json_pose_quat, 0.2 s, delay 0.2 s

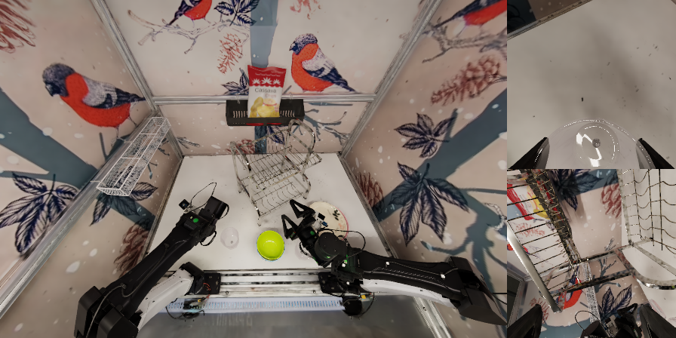R 208 -70 241, 89 45 -7, -19 23 -96, 90. L 228 294 134, 51 40 -77, 75 -64 16, 79. Camera -48 62 797, 64 0 -77, -1 -100 -1
{"right": {"position": [0.208, -0.070, 0.241], "rotation": [0.628, -0.561, 0.468, -0.267], "gripper": 0.090}, "left": {"position": [0.228, 0.294, 0.134], "rotation": [0.069, -0.842, -0.417, -0.335], "gripper": 0.079}}

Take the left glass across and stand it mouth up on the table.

{"right": {"position": [0.208, -0.071, 0.242], "rotation": [0.628, -0.560, 0.469, -0.268]}, "left": {"position": [0.212, 0.310, 0.080], "rotation": [0.142, -0.860, -0.398, -0.286], "gripper": 0.037}}
